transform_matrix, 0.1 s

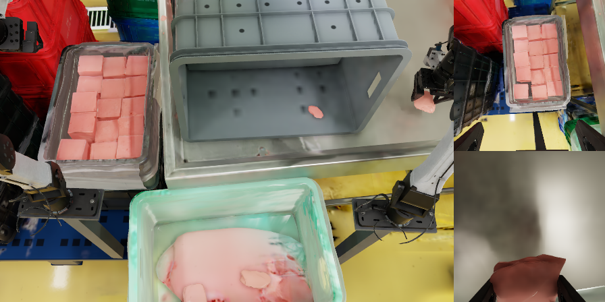R 319 -545 54, -1 1 -100, -12 -99 -1, 58. L 270 486 277, 48 1 -88, 1 -100 -1, 95. Camera -317 7 938, 45 0 -89, 3 -100 2
right matrix: 0.993 -0.119 -0.006 0.319 -0.119 -0.993 0.007 -0.545 -0.007 -0.006 -1.000 0.054; gripper: 0.058
left matrix: 0.878 0.008 0.479 0.270 0.004 -1.000 0.011 0.486 0.479 -0.008 -0.878 0.277; gripper: 0.095

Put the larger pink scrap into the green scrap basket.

right matrix: 0.991 -0.068 0.111 0.303 -0.067 -0.998 -0.006 -0.536 0.111 -0.001 -0.994 0.091; gripper: 0.051
